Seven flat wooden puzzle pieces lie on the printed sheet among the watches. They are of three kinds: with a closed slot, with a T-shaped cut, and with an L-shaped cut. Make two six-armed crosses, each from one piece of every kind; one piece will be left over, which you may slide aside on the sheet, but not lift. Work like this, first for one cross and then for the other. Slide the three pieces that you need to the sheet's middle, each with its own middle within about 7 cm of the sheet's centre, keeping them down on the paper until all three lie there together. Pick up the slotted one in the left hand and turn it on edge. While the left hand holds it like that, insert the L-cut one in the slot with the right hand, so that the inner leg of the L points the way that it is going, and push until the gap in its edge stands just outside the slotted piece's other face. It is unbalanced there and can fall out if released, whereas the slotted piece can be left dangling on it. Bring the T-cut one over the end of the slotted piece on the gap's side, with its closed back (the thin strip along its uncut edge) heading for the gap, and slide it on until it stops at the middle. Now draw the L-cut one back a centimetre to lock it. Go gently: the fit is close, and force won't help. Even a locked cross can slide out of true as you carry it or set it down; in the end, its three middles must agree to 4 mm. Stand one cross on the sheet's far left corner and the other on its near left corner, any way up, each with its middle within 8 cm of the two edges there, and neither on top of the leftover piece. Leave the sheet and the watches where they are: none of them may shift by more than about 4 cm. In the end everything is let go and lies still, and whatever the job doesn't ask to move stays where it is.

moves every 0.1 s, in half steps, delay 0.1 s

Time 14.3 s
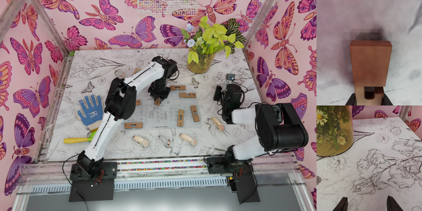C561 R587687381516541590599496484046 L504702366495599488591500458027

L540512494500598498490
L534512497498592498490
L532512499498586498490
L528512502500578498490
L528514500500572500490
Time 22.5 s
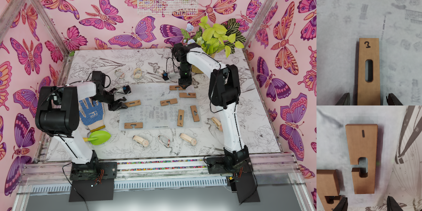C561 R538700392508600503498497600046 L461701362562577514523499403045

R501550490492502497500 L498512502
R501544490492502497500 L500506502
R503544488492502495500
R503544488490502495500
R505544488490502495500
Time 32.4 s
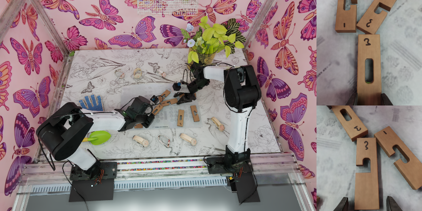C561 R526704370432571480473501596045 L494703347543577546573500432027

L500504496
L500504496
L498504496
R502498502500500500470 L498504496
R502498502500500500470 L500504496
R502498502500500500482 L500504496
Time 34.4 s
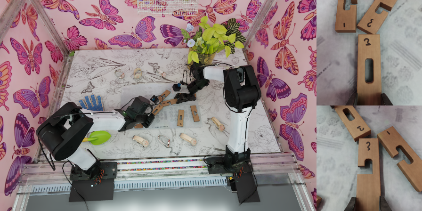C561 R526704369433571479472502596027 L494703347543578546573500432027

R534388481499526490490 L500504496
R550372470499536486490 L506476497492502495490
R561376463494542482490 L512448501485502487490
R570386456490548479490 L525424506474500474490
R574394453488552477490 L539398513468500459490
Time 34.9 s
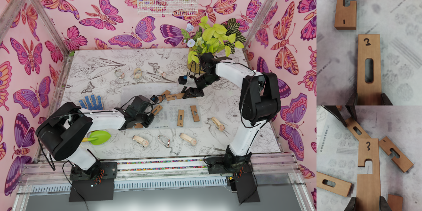C561 R533682365435576490487502599027 L493702346542580542574498432027

R580404447486556473490 L560380523465500441490
R585410442483560471490 L573370526462500429490
R591418440483564471490 L579368525459502423490
R597422439485568469490 L580370523455502422490
R565440464490554477490 L582378521453504422490
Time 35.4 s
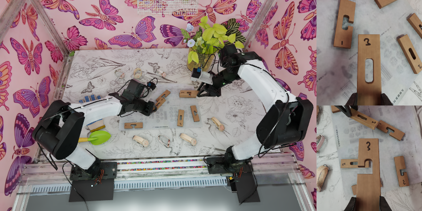C561 R548663354447585504521508598027 L499689351561575525572461442027

R533456487494540482490 L580380519453504420490
R510482505497524490490 L578382519455504420490
R503494510499516494490 L577378525459504417490
R499496512502508496490 L575376534463502417490
R499496512504506498490 L574372538464502415490
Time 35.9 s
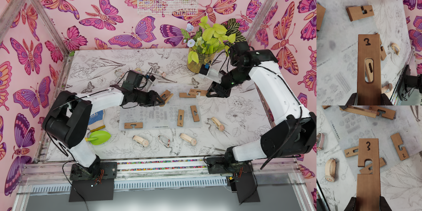C561 R555656350456589509540510591027 L508682353582557507556424467027

R497494514506504499490 L572368540468502414490
R495494514508504499490 L567370536468504414490
R495494514506502499490 L558378523477504424490
R497494512506502501490 L553382509484506431490
R499494512506500501490 L549388492499508448490
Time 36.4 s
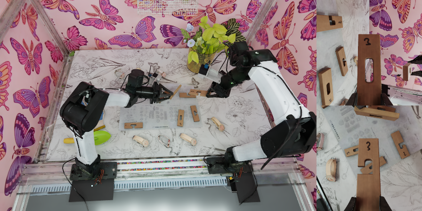C561 R555656350458590509542511590027 L519676361598520504520402503027

R499498508 L550394476511510461490
R500498504 L534406475517510470490
L519422486520506478490
L506434497519504482490
L502442500519504484490
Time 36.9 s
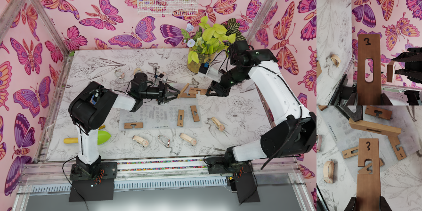C561 R555656351457590511542509590027 L527669358600506501506401509027

L502442498519504484490
L502444498521504486490
L502448500519504486490
L502454500517504488490
L502460498513504491490
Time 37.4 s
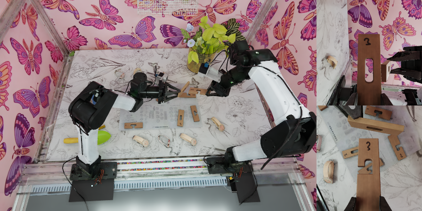C561 R555656351457590511542509590027 L527667358600503501503400506027

L500468500509502493490
L500478500506502495490
L500484500
L500492500
L498500500
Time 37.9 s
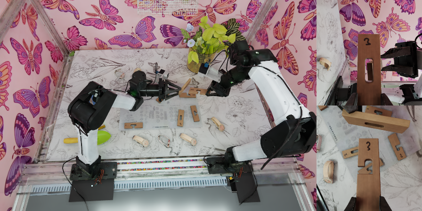C561 R555656351457590511542509591027 L527662358600499499499400501027

hold
L498506502
L498506502
R492502505 L500506502
R487504509502500502490 L500506502
R483506514 L500504500
R483506514 L500504500
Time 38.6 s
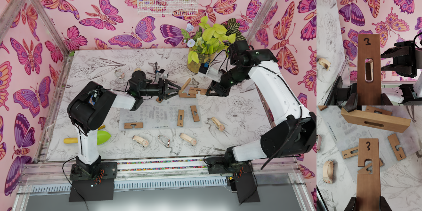C561 R555656352457590511541508591027 L527662358600499499499400500027

R483508514500500504490 L500504500
R483510514 L500504500
R483510514 L500504500
R481510512 L500504500
R481508512
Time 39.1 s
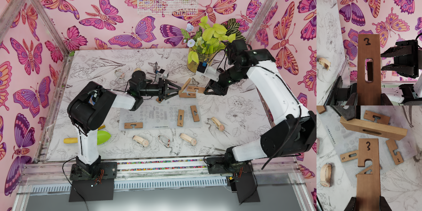C561 R553656353456589513540507591027 L527662358600499499499400501027

R485506511
R489506509
R491504509
R493504507
R493504507
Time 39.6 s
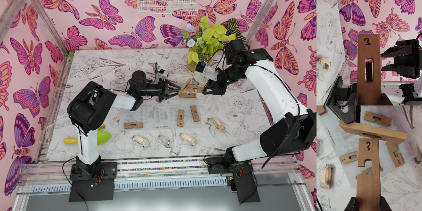C561 R552656354456589512540507591027 L527662358600499499499400501027

R493504507
R492504505
R494502505
hold
hold
hold
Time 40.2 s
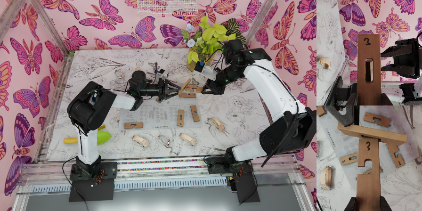C561 R551657355456589512541508591027 L527662358600499499499400501027

R498496502
R498492504
R499488506
R498486504498498500490
R501488506
R503488510 L502502496
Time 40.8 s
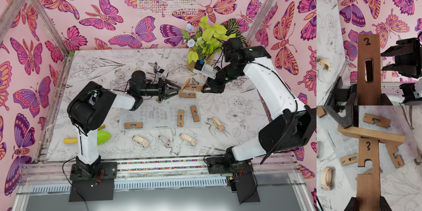C561 R550656356456589511541510591027 L527662359600499500499400501027

R503488512 L502504496
R505488516 L502504498
R505488514
R505490512506500501490
R503490510506500501490 L500504498
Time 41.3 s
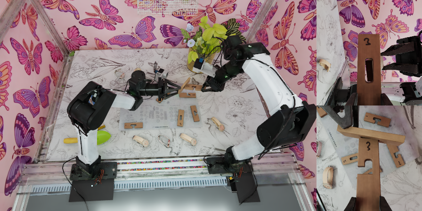C561 R550655356456590508541512591027 L527662359600499501499400500027

R503490510506500501490 L500504498
R503490510506500501490 L500504498
R505490510506500501490 L500504498
R503490510506500501490 L500504498
R503492508506500501490 L500504498
R501494508506498501490 L500504498
R501494508 L500506498
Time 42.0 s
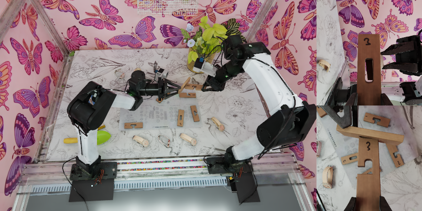C561 R551655357456590509540511591027 L527661359600498501498400500027

R501494506 L500506498
R501494506 L500506498
R499494506 L500506498
R499494506 L500506498
R499496506 L500506498
R499494506 L500506498
R499496506 L500506498
R499496506 L500506498
R498496504 L500506498
R498496504 L500506498
R498496504 L500506498
R498496504 L500506498
R498496504 L500506498
R498496504 L502504498
R500496504 L502506498
R498506502509502511490 L502504498
R498514502516504521490 L502504496
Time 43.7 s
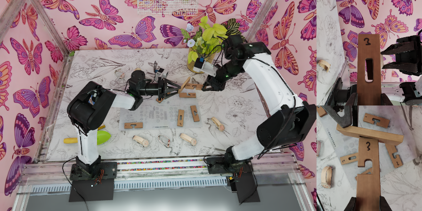C561 R551655357456589509540510591027 L527661359600498501498400500027

R496524500523504528490 L502506496
R494524501527502530490 L502504496
R490526505527500530490 L502502496
R489526507527500530490 L502500496
R482520502522508522490
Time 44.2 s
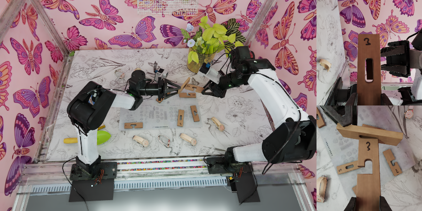C561 R551659356445581520542506591027 L527662359600499501499400501027

R478512500519516514490 L502498496
R480504500513516509490 L502496498
R480504502508520505490
R480506500506520503490
R480510498508522503490 L502504498
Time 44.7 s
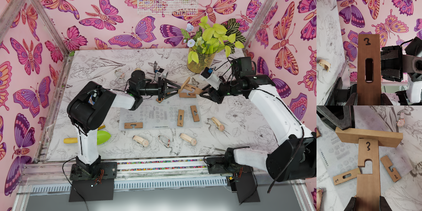C561 R549661354440572534550501587027 L527661359600499500499400500027

R488510499504518502490
R486510503502508504490
R482512506501498506490 L500504502
R485512507 L498504502
R484512505 L498504502
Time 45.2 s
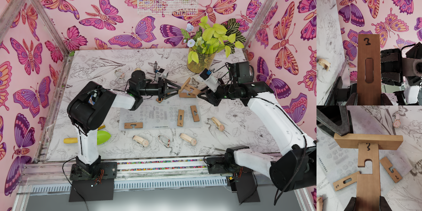C561 R548661354441571539556500583027 L527661359600498500498400500027

R486512505 L500504502
R486510505
R486510505
R486510505
R488510503
R492508499
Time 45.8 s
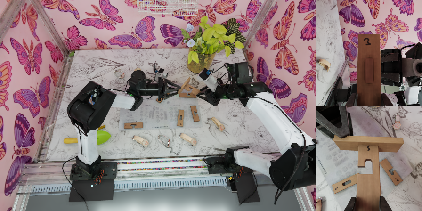C561 R547662354440570539555500583027 L527662359600499500499400500027

R496506496
R497504494
R499504494
R499504494
R499504494
R499504494
R500504496
R502504496
R502504496
R502504496
R502504496
R502504496
R500504496
R502504496
R502504496
R502504496
R500502496
R500498502
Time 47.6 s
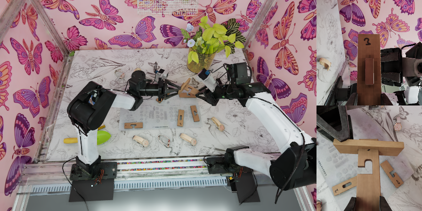C561 R546663355439569539555501584027 L527662358600499500499400501027

R499494508500500500490
R495492510
R491490513 L498496502
R487486515 L498492502
R485486515 L500490500
R483486516 L500490500
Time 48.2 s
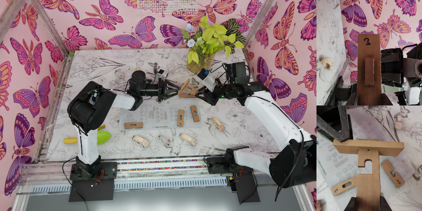C561 R546663355440570538555502584027 L527663359600500500500400502027

R481486516 L502490498
R479484518 L502490498
R477484518 L504490496
R477484518 L503490494
R476484518504498504490 L505490492
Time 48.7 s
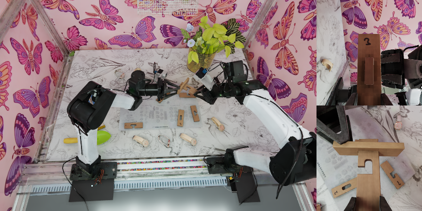C561 R544663357441571538556502583027 L526663360600500502500400503027

R476484518506498503490 L505490490506502497490
R474484518506498503490 L507490489506504497490
R477484516504498504490 L505490492
R479486518 L502492498
R481486518 L498492502
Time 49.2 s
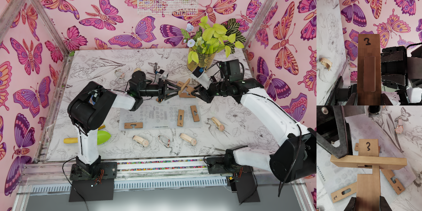C561 R541663358440570538555501584027 L527663358600500500500400502027

R479486518 L498492502
R481486518 L498492502
R479486518 L498494500
R479486518 L500494500
R479486518 L500494500
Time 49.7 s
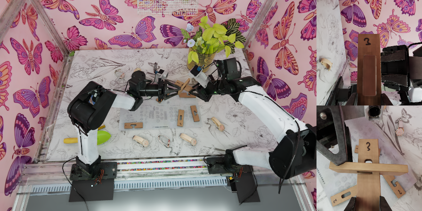C561 R539663359440570538555502584027 L527663359600500500500400501027

R483486516 L500494500
R491488515 L498494504
R495488512 L499496506
R495488512 L499494506
R495488512 L498496504
R495488512 L498496504
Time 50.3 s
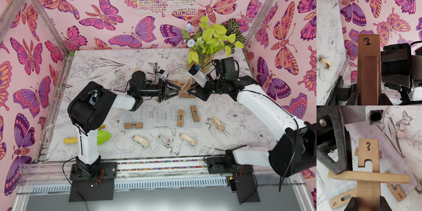C561 R538663360439570538554501584027 L527663358600499500499400501027

R495488510 L498496504
R497488508 L498496502
R499490506
R499494506
R500496504
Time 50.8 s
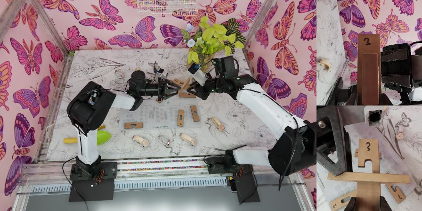C561 R537662361439570538554502584027 L527662359600499501499400500027

R500496504
R500496504
R500496504
R500498504 L500504498
L500504498
hold
hold
L500504498
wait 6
L500504498498500502519
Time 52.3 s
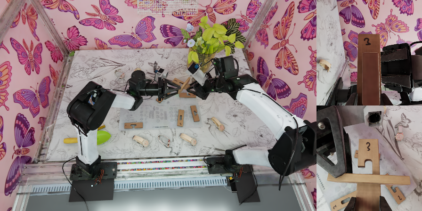C561 R537662361439569538554502584027 L527662359600499501499400500027

L500504498498500502519
L500502500498500500514
R505510492
R505510492
R505510492
R505510492 L480498500
R505510492 L460500502
